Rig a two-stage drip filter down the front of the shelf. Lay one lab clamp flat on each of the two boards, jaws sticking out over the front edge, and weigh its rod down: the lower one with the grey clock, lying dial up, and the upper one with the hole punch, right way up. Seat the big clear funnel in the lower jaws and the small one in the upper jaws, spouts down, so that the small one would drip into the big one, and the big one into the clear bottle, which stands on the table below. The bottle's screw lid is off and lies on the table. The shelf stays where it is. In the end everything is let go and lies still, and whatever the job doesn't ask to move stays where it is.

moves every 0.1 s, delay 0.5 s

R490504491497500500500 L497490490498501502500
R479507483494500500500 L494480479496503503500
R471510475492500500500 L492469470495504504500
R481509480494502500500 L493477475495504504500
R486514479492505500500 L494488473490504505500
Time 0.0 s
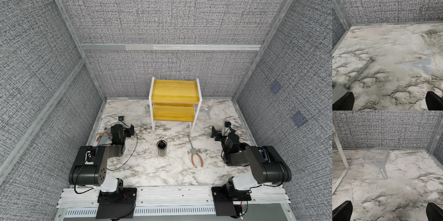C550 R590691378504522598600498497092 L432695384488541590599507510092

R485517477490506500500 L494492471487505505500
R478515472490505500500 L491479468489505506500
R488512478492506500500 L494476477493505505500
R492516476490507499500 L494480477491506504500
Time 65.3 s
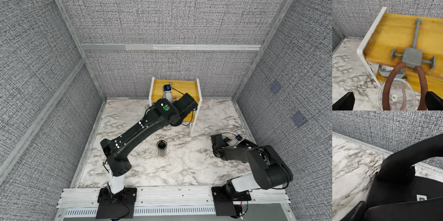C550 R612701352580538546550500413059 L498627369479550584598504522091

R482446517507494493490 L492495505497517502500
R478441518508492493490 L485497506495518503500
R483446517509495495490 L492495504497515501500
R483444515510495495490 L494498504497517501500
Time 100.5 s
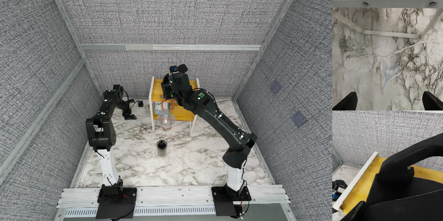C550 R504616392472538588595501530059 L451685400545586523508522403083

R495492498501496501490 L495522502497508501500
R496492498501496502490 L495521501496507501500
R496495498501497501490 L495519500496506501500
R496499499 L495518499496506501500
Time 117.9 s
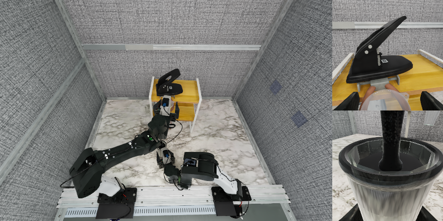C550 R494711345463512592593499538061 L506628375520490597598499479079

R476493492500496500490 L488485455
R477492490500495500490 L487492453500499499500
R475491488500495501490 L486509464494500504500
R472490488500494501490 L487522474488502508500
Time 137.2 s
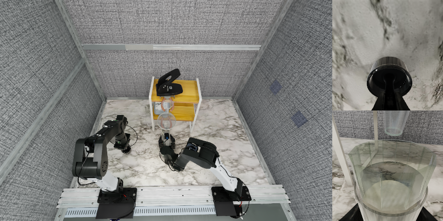C550 R501711373488515598599496513061 L437709350500600501522499598014

R503485492502502504490
R503485493502502504490
R503485495502502504490
R503485495502502504490
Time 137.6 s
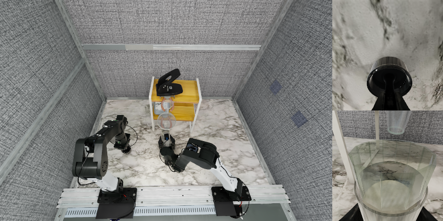C550 R501711371487515598599496514061 L437709350500600501522499598014

R503485495502502503490
R503485495503502503490
R502486496502502503490
R501490499502502503490
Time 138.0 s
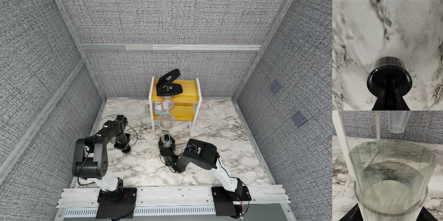C550 R501711370487515598599496514061 L437709350500600501522499598014

R501494500501501502490
R501497500
hold
hold
hold
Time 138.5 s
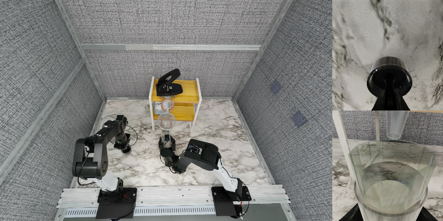C550 R501708369487514598599497513061 L437709350500600501522499598014

hold
hold
R500500499
R500500498
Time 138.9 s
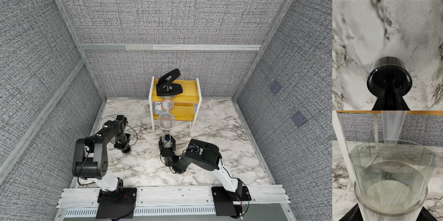C550 R502707369488513598599498512061 L437709350500600501522499598014

R500500496
R500499495
R499499495
R500499495
R501500496
R502500496
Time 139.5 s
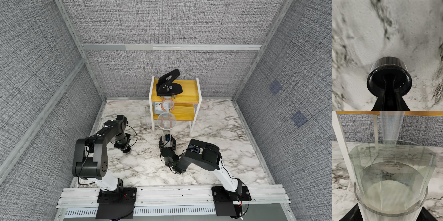C550 R502707369488513598599499512061 L437709350500600501522499598014

R501500497
hold
hold
hold
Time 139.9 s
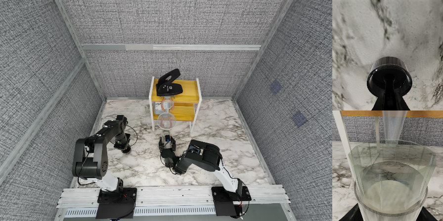C550 R501706367487513598599499513061 L437709350500600501522499598014

hold
R500504500
R500508500
R500511500
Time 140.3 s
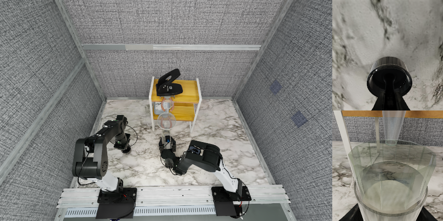C550 R502706366487513598599499513061 L437709350500600501522499598014

R500515499
R500519500
R500522501
R500520504
R499516508
R498512511
R497512512
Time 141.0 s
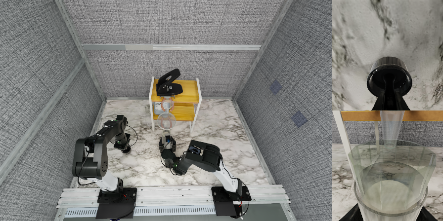C550 R502705366488512599599501512061 L437709350500600501522499598014

R498512514
R498514514499499497490
R497514511499499497490
R496515511499498497490
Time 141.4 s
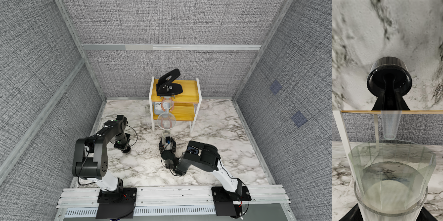C550 R502708366488512599599500512061 L437709350500600501522499598014

R496514511499498496490
R497514510499498496490
R497514511499498496490
R497514512498498496490
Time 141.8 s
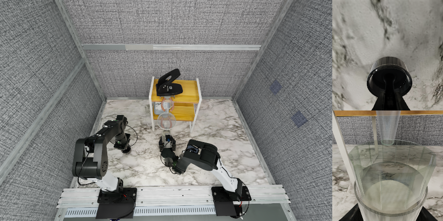C550 R502707369489511599599502511061 L437709350500600501522499598014

R497514511498498496490
R497514509498498496490
R497516506498497495490
R497517505498497495490
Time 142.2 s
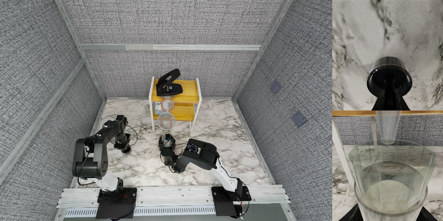C550 R501707371489511599599502511061 L437709350500600501522499598014

R497516505498498495490
R498516505498498495490
R499513504498498496490
R500508502499499497490
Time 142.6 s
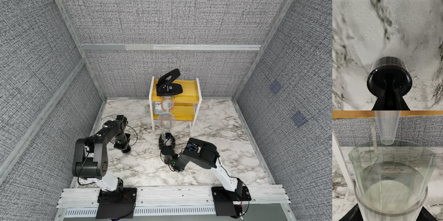C550 R501707373489510599599503510061 L437709350500600501522499598014

R499504501
R499502500
hold
hold
